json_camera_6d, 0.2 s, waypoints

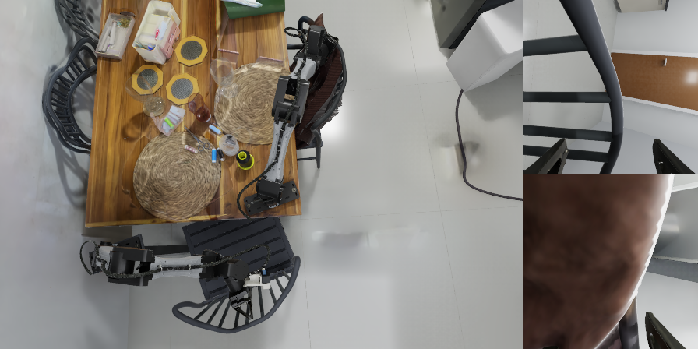R 283 -520 1269, 59 -48 65, 38 -54 -75, 58. L -41 454 1060, 44 89 13, 6 11 -99, 80. Camera 1160, -11 -21 -97
{"right": {"position": [0.283, -0.520, 1.269], "rotation": [-0.714, -0.687, 0.137, 0.378, -0.542, -0.751], "gripper": 0.058}, "left": {"position": [-0.041, 0.454, 1.060], "rotation": [0.896, -0.443, 0.003, 0.060, 0.115, -0.992], "gripper": 0.080}}

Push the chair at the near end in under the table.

{"right": {"position": [0.280, -0.516, 1.253], "rotation": [-0.687, -0.724, 0.058, 0.416, -0.458, -0.785], "gripper": 0.070}, "left": {"position": [-0.022, 0.500, 1.067], "rotation": [0.898, -0.440, 0.005, 0.066, 0.123, -0.990], "gripper": 0.080}}
